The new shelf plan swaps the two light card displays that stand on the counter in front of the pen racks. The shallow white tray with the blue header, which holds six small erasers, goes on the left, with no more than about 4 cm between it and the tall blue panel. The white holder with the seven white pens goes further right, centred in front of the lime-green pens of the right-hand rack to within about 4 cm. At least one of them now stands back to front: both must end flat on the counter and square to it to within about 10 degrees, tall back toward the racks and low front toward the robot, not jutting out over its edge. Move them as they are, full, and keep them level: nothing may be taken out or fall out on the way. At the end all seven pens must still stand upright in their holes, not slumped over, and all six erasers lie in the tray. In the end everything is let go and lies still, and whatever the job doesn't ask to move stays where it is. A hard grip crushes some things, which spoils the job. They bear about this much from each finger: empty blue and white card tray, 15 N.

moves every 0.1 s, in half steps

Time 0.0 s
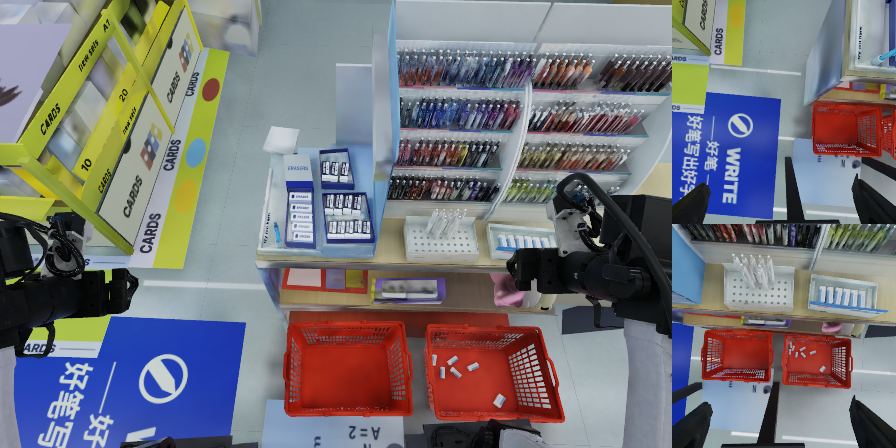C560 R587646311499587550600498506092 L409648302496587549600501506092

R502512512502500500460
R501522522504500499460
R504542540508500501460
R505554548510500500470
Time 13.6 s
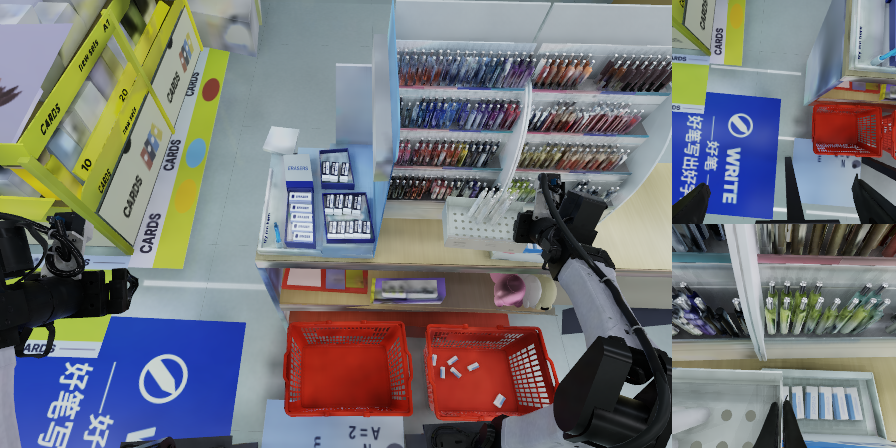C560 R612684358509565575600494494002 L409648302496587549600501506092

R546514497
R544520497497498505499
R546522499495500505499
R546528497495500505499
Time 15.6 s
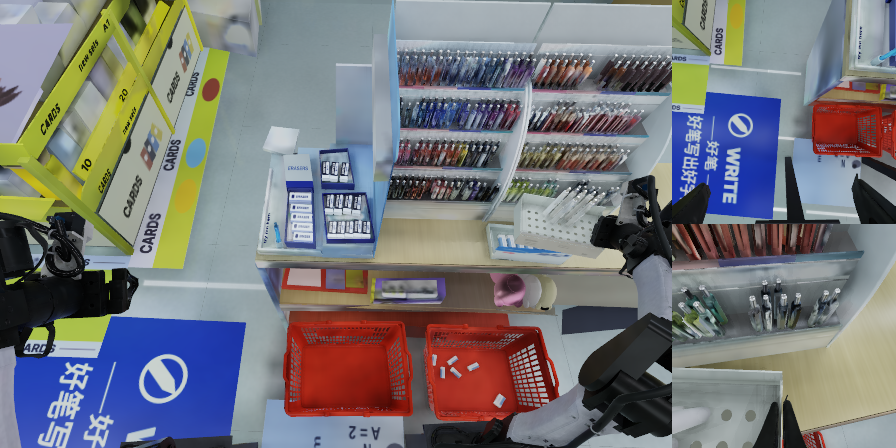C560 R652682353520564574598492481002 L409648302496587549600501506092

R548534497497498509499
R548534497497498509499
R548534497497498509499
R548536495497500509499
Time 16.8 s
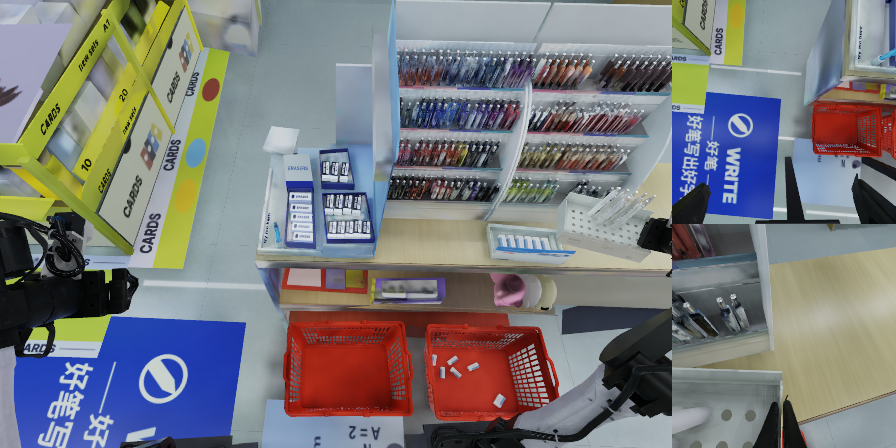C560 R677681351526565572596492473002 L409648302496587549600501506092

R550540494500500510499
R550540494500500510499
R548542495500500510499
R548540495499500508499
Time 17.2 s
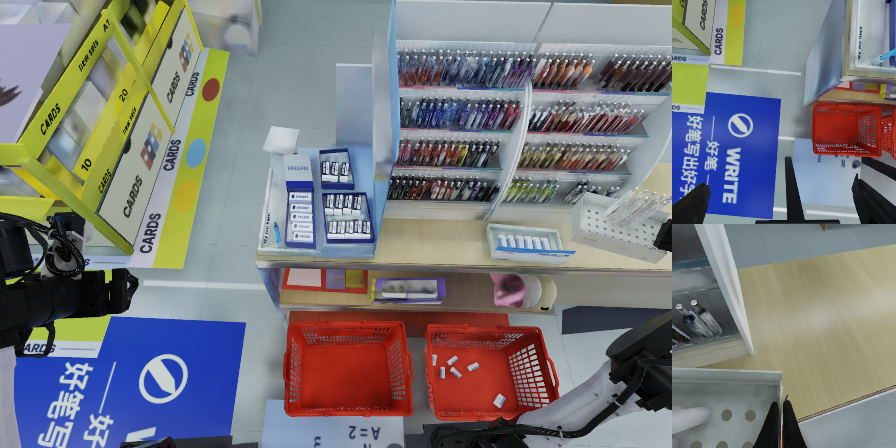C560 R687681350528565571595492470002 L409648302496587549600501506092

R548542495500500510499
R550544494498500510499
R550552494500500510499
R548558497499500508499
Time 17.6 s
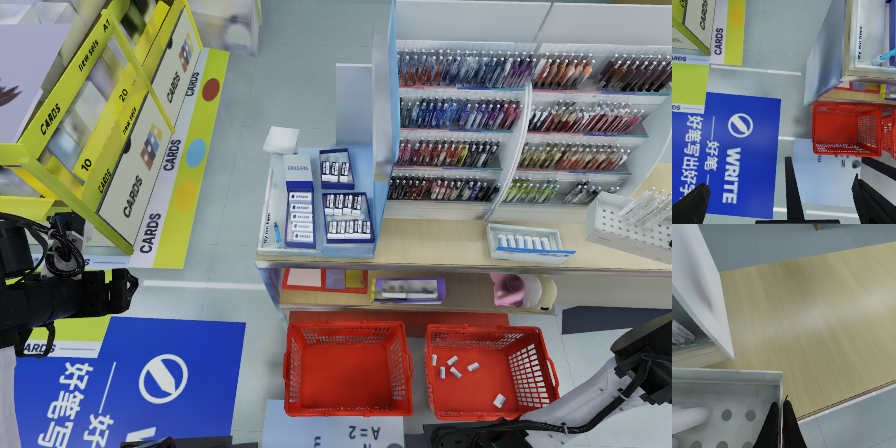C560 R695681349530564571594492467002 L409648302496587549600501506092

R542568495498498510499
R536576498498498510499
R528584500497498509499
R520590501497498509499
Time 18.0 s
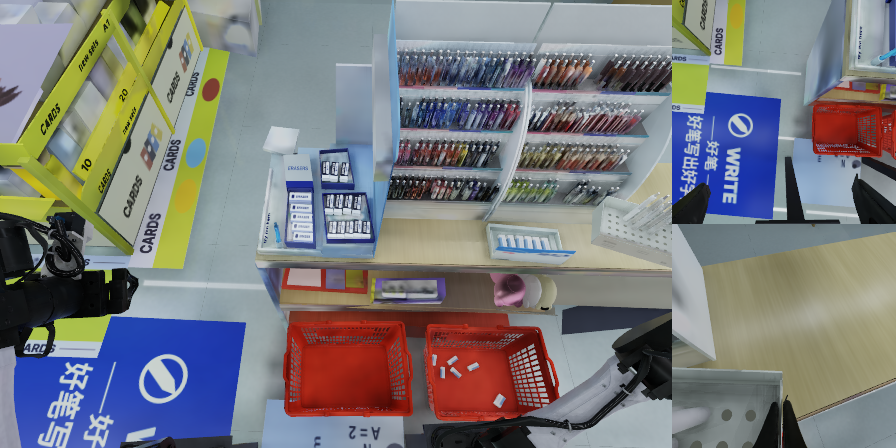C560 R701686349531565570594492466002 L409648302496587549600501506092

R515592504499498508499
R509598503497498509499
R502610498494498511499
R495626497492498513499
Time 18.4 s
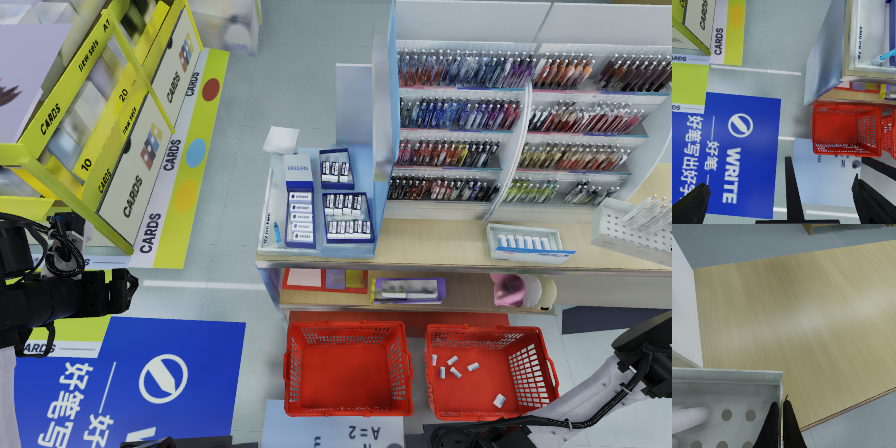C560 R703689351533562571593489466002 L409648302496587549600501506092

R493632497490498516499
R491628495490498516499
R491612495492498513499
R491604495492498513499
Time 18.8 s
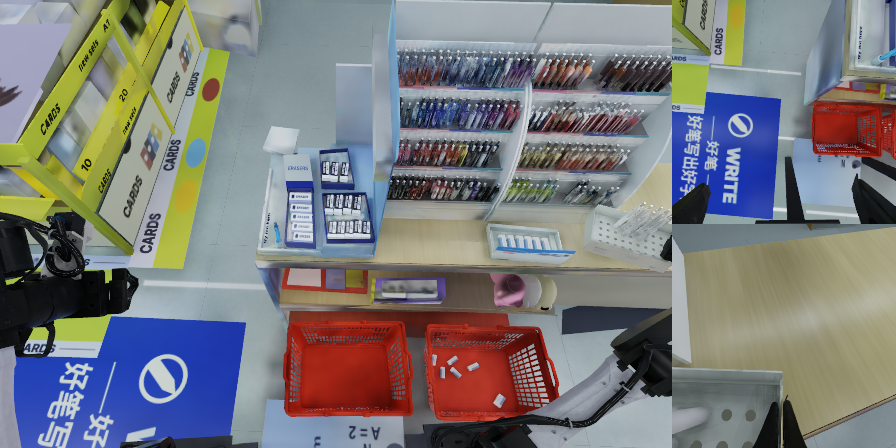C560 R704698351532563571594490466002 L409648302496587549600501506092

R489596494492498513499
R489596494492498513499
R489594494492498513499
R487596494492498513499
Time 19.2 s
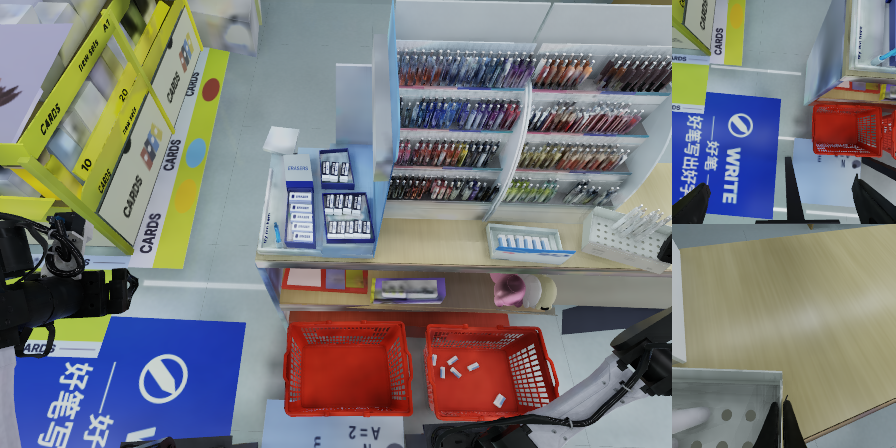C560 R704700351533563571594489466002 L409648302496587549600501506092

R487596492492498513499
R487598492492498513499
R487592492492498513499
R487588492492498513499
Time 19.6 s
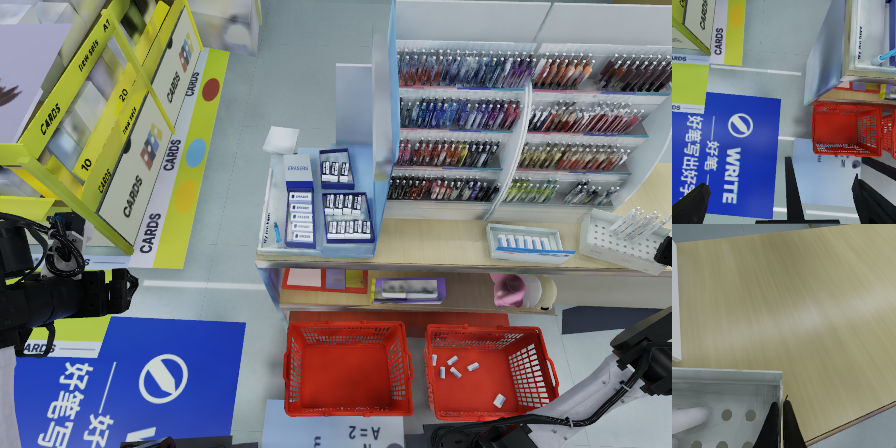C560 R704703351532563571594489466002 L409648302496587549600501506092

R487582492492498513499
R487580492492498513499
R487578492492498513499
R487578492492498513499
